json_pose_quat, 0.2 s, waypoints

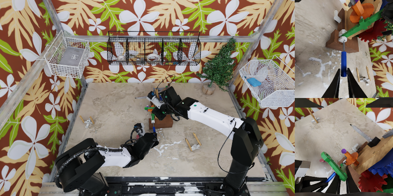R 362 42 179, 42 51 -75, 77 -63 0, 10. L 265 43 86, 75 -41 -51, 7 -72 69, 13. Camera -125 85 874, 64 -1 -77, -1 -100 0
{"right": {"position": [0.362, 0.042, 0.179], "rotation": [0.151, -0.845, -0.401, -0.320], "gripper": 0.010}, "left": {"position": [0.265, 0.043, 0.086], "rotation": [0.324, 0.850, 0.185, 0.373], "gripper": 0.013}}

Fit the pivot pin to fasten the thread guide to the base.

{"right": {"rotation": [0.146, -0.846, -0.402, -0.317], "gripper": 0.000}, "left": {"position": [0.267, 0.043, 0.086], "rotation": [0.314, 0.851, 0.183, 0.379], "gripper": 0.000}}
